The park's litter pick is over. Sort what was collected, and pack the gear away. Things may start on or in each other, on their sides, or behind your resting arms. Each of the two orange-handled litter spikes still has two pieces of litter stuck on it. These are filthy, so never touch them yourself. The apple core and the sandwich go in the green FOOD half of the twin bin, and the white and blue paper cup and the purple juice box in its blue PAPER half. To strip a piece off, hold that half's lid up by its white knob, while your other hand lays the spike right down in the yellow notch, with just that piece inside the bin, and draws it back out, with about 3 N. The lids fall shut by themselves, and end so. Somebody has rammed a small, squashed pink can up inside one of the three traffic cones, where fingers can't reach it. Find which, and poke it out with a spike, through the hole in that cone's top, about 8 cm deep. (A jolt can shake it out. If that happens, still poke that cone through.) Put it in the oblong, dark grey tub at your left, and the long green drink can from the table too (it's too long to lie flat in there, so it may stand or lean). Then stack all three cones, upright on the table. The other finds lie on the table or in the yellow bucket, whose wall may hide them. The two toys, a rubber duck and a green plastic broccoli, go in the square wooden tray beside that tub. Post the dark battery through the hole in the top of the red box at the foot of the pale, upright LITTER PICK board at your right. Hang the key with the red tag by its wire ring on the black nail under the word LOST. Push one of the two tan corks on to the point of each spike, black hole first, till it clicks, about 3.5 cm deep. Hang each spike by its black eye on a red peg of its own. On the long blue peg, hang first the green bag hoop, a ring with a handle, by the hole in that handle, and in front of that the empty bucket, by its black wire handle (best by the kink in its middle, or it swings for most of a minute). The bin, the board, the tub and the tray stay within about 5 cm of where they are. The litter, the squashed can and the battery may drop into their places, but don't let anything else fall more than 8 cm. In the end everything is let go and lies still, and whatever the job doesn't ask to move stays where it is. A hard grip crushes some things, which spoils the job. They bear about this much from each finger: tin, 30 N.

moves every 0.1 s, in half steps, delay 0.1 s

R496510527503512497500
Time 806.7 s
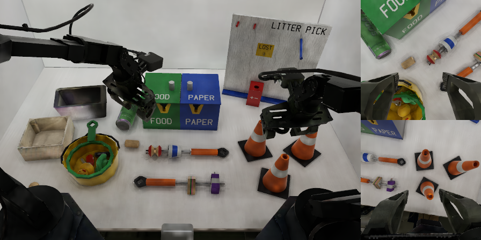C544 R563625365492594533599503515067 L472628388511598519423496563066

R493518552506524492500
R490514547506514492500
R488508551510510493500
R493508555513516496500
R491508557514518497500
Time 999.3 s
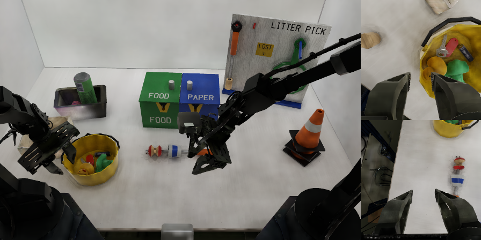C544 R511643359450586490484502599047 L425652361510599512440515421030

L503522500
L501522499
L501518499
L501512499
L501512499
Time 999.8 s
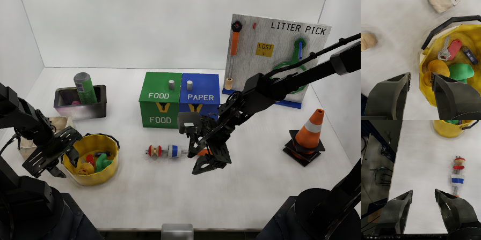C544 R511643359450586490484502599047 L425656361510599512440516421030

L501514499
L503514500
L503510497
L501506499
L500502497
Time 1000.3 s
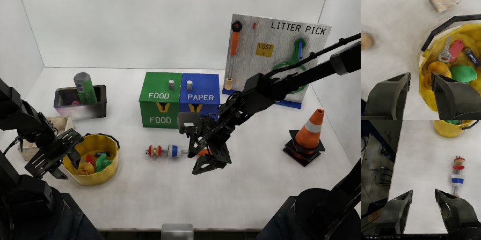C544 R511643359450586490484502599047 L425659362510599512440516421030

hold
hold
L501502496499500499469
L501500499499500499469
L500500497499500499482
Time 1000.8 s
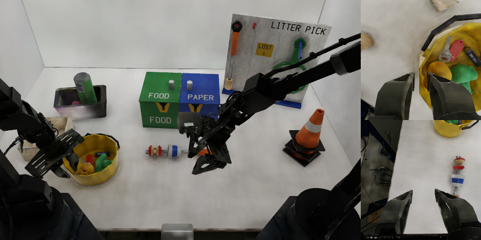C544 R511643359450586490484502599047 L425659361510599512440516422010

hold
hold
hold
hold
hold
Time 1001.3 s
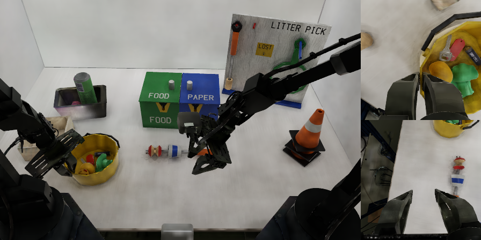C544 R511643359450586490484502599047 L425659361511599512440516422003

hold
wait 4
L504482501501504501497
L511464503501508501497
L514468509503520503497
L517478514506530503497
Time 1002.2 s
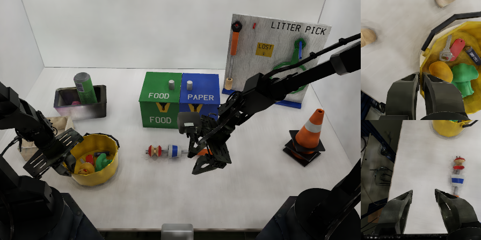C544 R511643359450586490484502599047 L426656360511599510439514422003

L520488520506536503497
L520490523506536503497
L521490524506536503497
L521492524504534501497
L520494523504534501497
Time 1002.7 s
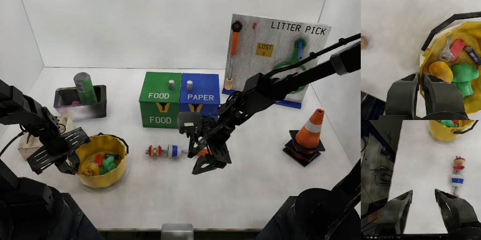C544 R511643359450586490484502599047 L430655360512599507422514438003

L520494523504536501497
L522494523504536501497
L524494521504534501497
L525496520503534500497
L524496521504536499497
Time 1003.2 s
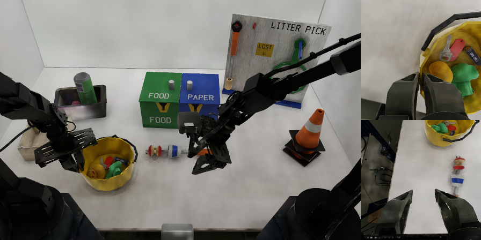C544 R511643359450586490484502599047 L434654361513599503410513459003

L522494523504536499497
L524494521504534501497
L524494521504534501497
L525496520506536500497
L525496520504536499497
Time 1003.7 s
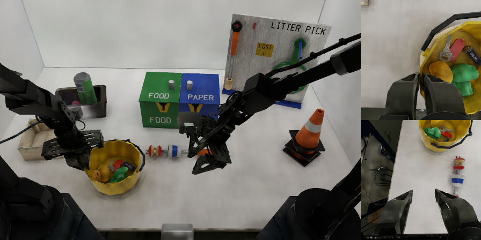C544 R511643359450586490484502599047 L438655362514599499402513485003

L525496520504534499497
L528494520504534499497
L528494520504534499497
L528494520504534499497
L527494521504536499497
